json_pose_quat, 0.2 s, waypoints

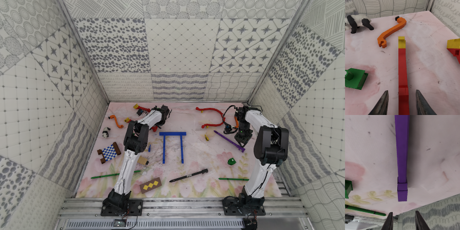R 321 -383 70, -23 -24 -94, 71 -70 1, 30. L 498 265 53, 31 79 -53, 94 -34 4, 38. Camera -118 57 881, 64 -1 -77, 0 -100 0
{"right": {"position": [0.321, -0.383, 0.070], "rotation": [0.067, 0.910, 0.380, -0.153], "gripper": 0.030}, "left": {"position": [0.498, 0.265, 0.053], "rotation": [0.265, -0.712, -0.509, -0.406], "gripper": 0.038}}

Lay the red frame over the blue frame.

{"right": {"gripper": 0.031}, "left": {"position": [0.498, 0.262, 0.047], "rotation": [0.271, -0.719, -0.514, -0.381], "gripper": 0.039}}
